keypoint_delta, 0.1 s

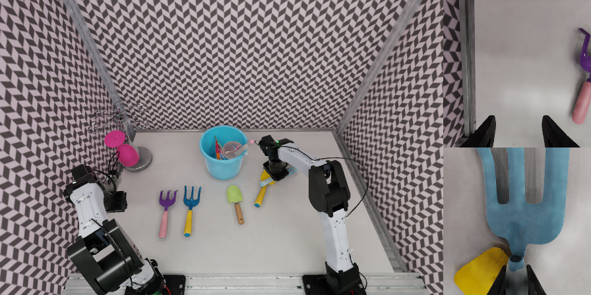R 243 864 537, 19 98 10, 50 0 -87, 21. L -395 755 346, -2 97 25, 100 0 9, 51. Camera 884, -1 77 64, 100 1 0

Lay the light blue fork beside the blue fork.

R508468493508501480488501517 L500500500504500500496500499
